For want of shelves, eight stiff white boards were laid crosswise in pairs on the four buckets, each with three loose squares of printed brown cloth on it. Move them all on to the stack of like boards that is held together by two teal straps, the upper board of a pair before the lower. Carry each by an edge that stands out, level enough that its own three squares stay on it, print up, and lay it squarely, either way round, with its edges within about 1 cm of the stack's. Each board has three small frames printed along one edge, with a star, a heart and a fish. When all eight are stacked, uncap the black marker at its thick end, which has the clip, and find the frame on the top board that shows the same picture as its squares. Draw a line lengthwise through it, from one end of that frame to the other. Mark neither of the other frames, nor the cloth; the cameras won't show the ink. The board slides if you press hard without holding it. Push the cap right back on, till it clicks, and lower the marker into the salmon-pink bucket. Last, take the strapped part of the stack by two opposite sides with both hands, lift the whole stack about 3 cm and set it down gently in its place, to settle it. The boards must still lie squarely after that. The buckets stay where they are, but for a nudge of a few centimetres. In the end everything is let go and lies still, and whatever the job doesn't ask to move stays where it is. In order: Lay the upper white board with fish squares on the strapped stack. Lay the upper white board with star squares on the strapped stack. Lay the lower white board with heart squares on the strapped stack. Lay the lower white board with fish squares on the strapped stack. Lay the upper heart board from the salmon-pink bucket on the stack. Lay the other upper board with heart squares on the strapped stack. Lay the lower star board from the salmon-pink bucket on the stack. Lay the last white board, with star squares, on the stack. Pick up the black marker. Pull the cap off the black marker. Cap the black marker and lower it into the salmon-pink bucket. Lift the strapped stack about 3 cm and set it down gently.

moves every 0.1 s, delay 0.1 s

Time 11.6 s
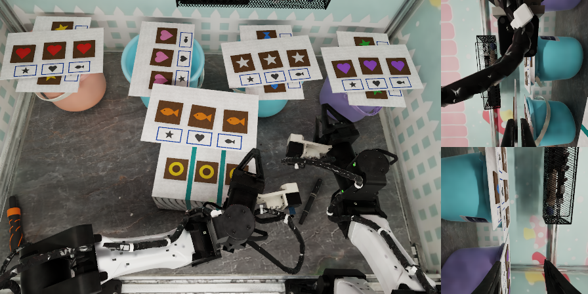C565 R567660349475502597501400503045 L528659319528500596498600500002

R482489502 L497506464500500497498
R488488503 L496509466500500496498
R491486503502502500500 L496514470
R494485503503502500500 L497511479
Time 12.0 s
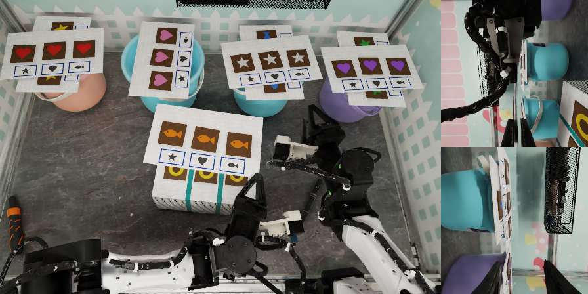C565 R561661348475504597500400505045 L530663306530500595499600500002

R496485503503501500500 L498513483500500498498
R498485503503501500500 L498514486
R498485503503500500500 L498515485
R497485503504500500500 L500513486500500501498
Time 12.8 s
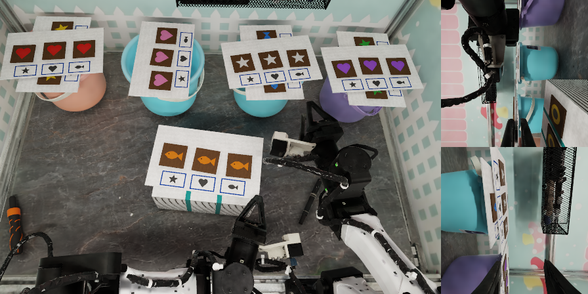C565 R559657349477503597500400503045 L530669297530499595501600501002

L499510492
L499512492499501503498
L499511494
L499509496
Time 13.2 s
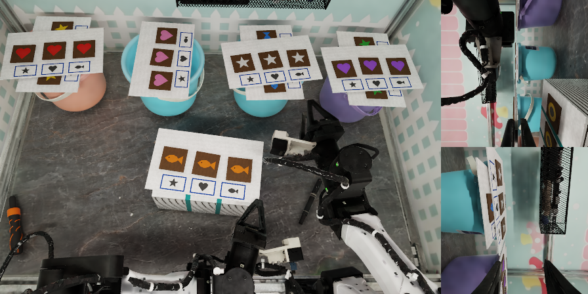C565 R559657349477502597500400502045 L530670295530499595500600500002

L499507497
L499506497
L499506497
L499506498
L499506498
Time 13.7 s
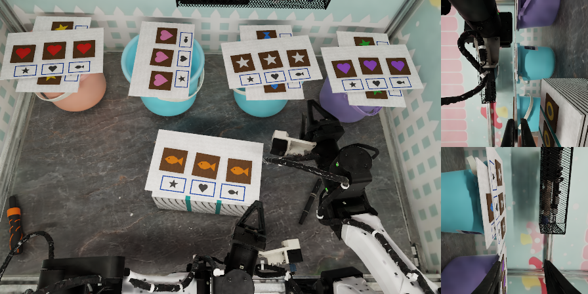C565 R559657349477502597500400502045 L530670295531500595500600500002

L499504499
L500503499
hold
hold
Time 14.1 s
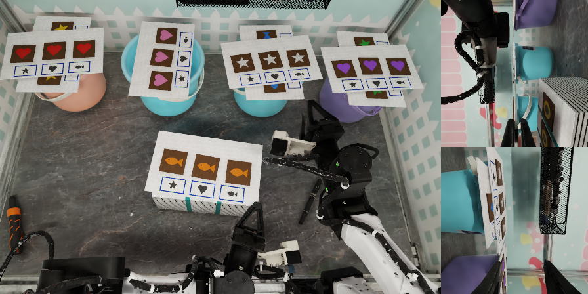C565 R559657349477502597500400502045 L530672294531501595499600500002

hold
hold
hold
L500512502
L501522503501501499499
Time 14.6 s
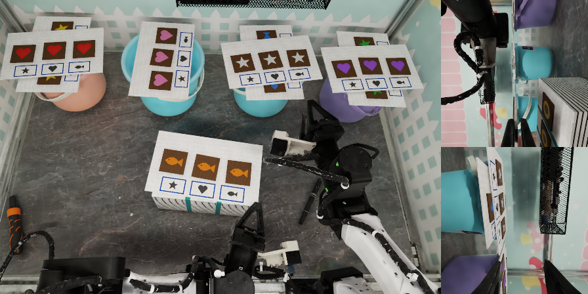C565 R559657349477502597500400502045 L530672294531501595499600500002

L501523504
L501519504
L502509504501501496498
L502506504501501495499
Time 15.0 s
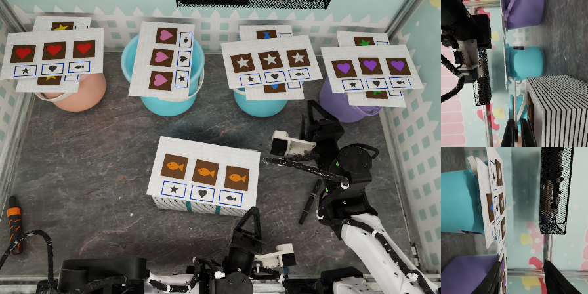C565 R559657349477502597500400502045 L530681294531502595496600500002

L502508505501501496499
L501507505501501497499
L501505506501501497499
L501501505
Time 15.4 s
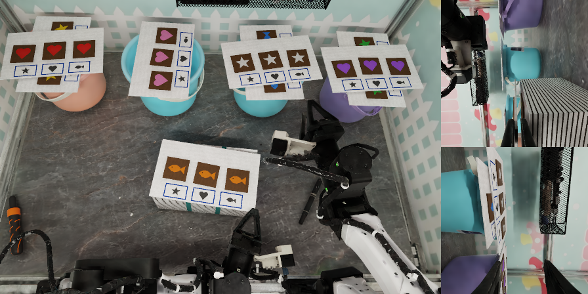C565 R559657349477502597500400502045 L530686294532501595498600500002

L501501505
L500502504
L500504504
L500503504
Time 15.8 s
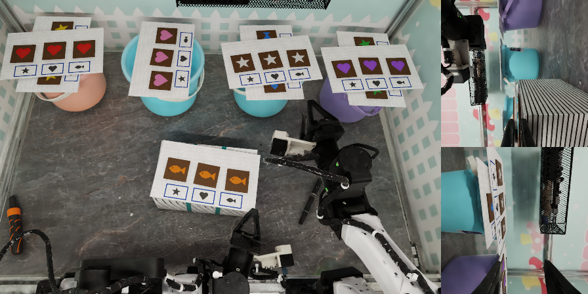C565 R559657349477502597500400502045 L530687295532501595499600500002

L501500504
L501498504
L500499504
L500499504
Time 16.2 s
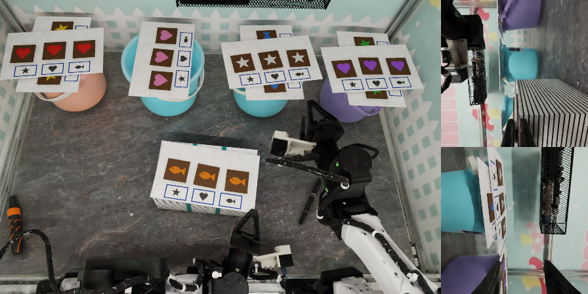C565 R559657349477502597500400502045 L530688295532500595499600500002

L501498504
L501498504
L501498502
hold
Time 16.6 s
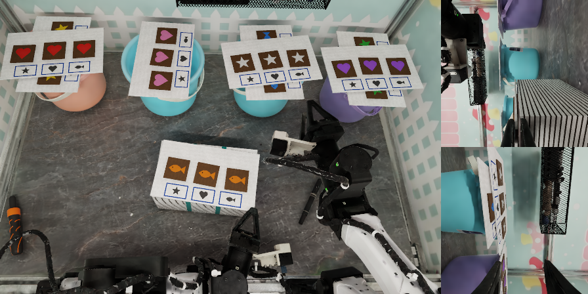C565 R559657349477502597500400502045 L530688295532500595499600500002

hold
hold
hold
L500500500500499500519
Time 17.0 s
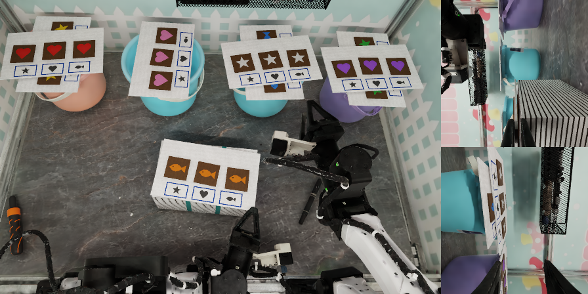C565 R559657349477502597500400502045 L531688296533500595500600501002

L500500500500499500519
L500500500500500500514
hold
hold
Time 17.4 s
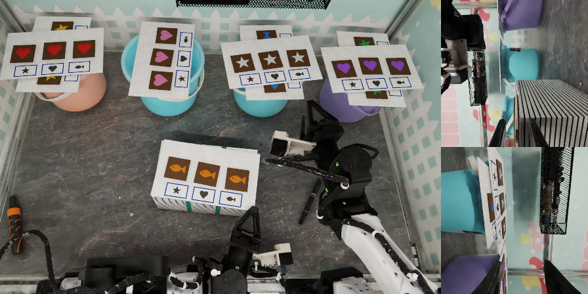C565 R559657349477502597500400502045 L531688296533500595499600501020

hold
L500499493
L500499486
L500499481
L500500479
L499500482
L498500490492499477500
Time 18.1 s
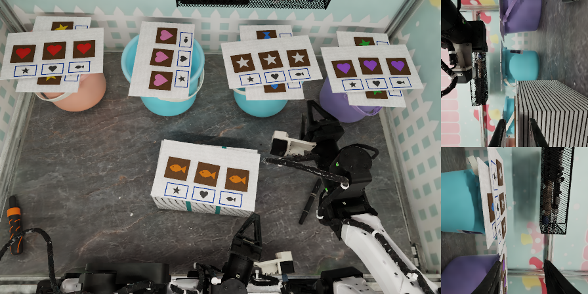C565 R559657349477502597500400502045 L531688291534499594500600501020

L497500496484499455500
L498501498477499436500
L499501498473500426500
L499501498472500422500
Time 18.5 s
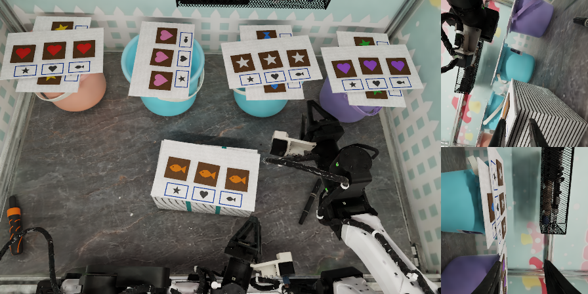C565 R559657349477502597500400502045 L531687289533499594537592488020

L500501498472501420500
L499501501479500439500
L498501504486499459500
L497501506491498475500
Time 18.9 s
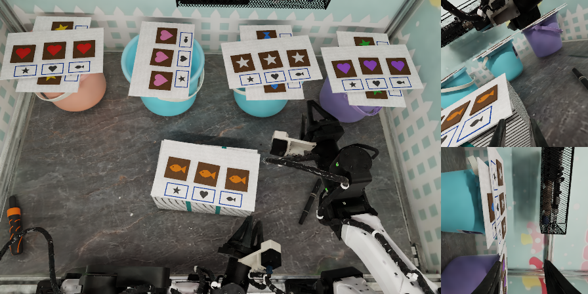C565 R559657349477502597500400502045 L531687289533499595585544471020

L496501507494497484500
L495501510496497489500
L496501509497497492500
L497501506498498496500
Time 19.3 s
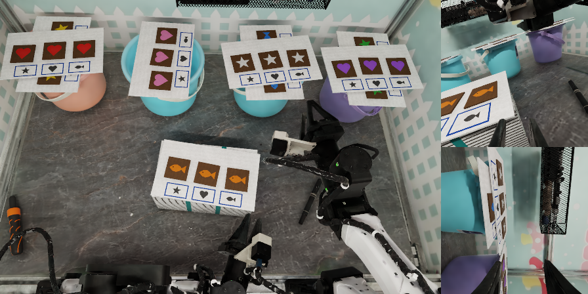C565 R559657349477502597500400502045 L530687291531499595592526470020

L498501503498498498500
L499501501
L499501501
hold
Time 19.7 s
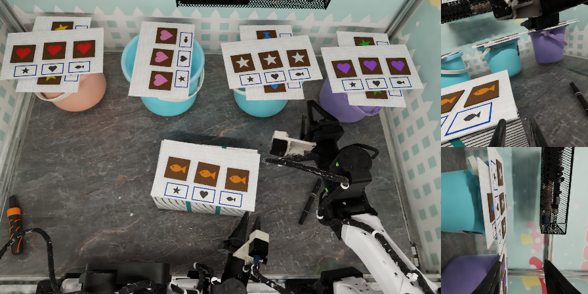C565 R559657349477502597500400502045 L529688292530499595593523471020

hold
hold
L499498501
L500497501
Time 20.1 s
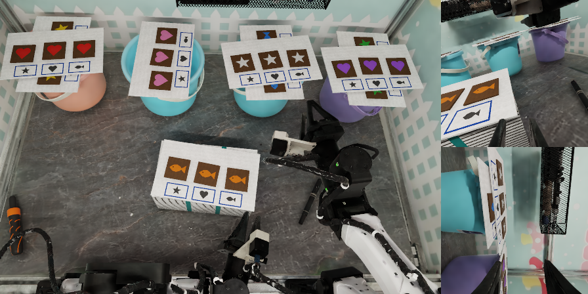C565 R559657349477502597500400502045 L529689292529500596593524472020

L500496501
L500496501
L499497500
L500497500
L500497500
L500498500
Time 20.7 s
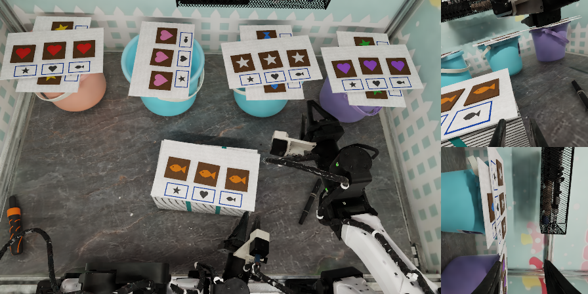C565 R559657349477502597500400502045 L529688292529500596593524472020

hold
hold
hold
L500500500500501499480
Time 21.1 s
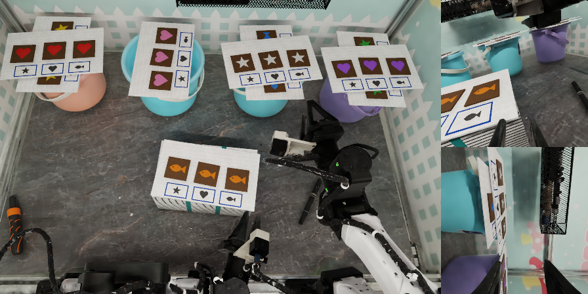C565 R559657349477502597500400502045 L529688292529500596593524472020

L500500500500501499480
L500500500500501499493
hold
hold
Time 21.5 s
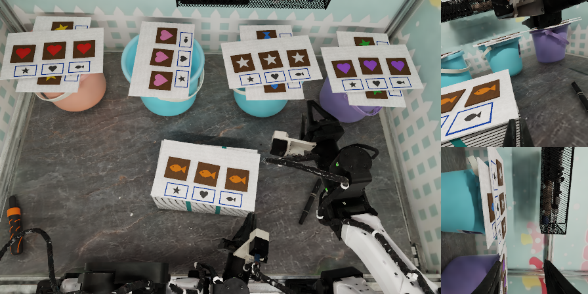C565 R559657349477502597500400502045 L529688293529500596593523472000

hold
L497501504500499501500
L496501507500498501500
L495501508
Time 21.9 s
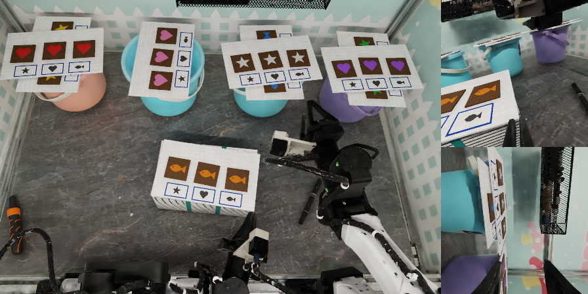C565 R559657349477502597500400502045 L529688293529500596593522472000

L495502507500498501500
L496502507500498501500
L497502505
L497502505
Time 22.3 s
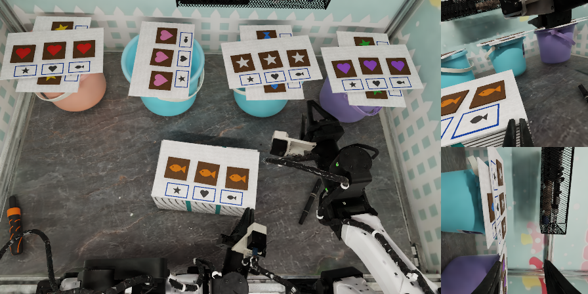C565 R559657349477502597500400502045 L528687296526500597594522475000

L497502505500498501500
L498502503
L498502502
hold
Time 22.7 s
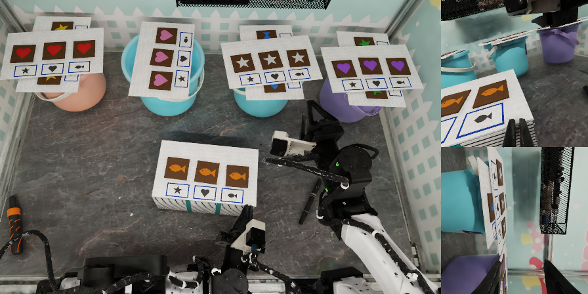C565 R559657349477502597500400502045 L527687297524500597595522476000

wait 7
L499502496
L499502493
L498494488500499501500
L496487484
L493474489501498503500
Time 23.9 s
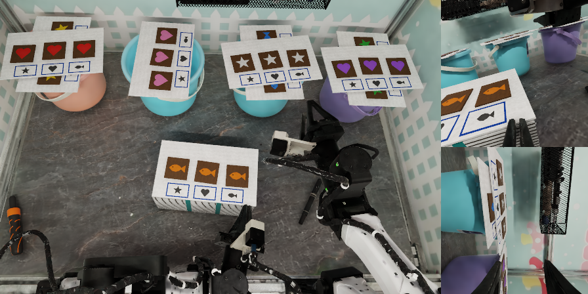C565 R559657349477502597500400502045 L526687297523500597595522478000

L489463497501498505500
L488466504501497507500
L484470511501497510500
L482476518501497514500
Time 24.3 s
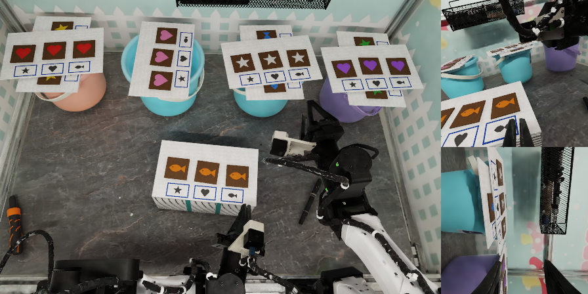C565 R559657349477502597500400502045 L524675295522499598596521479000

L479478522502497517500
L486485515501499514500
R496500502 L487487515501500515500
R492500504 L485488517501500516500
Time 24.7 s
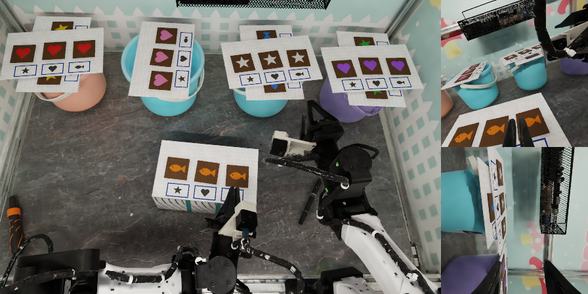C565 R559657349477502597500400502045 L516666302516499599595528485000

R488500505 L479485523502500518500
R490500506 L485488517501500513500
R485498510 L484491516501501514500
R478495513503502500500 L482496518501501516500
